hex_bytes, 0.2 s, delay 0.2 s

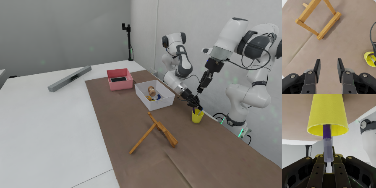R 416 606 794, 66 50 -56, 65 -1 76, 10. L 309 372 646, -31 95 -8, 34 19 92, 34. Camera 727, 0 53 85, 100 0 0

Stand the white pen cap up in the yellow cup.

7DB80E7958008008009A18008008008008008009A4
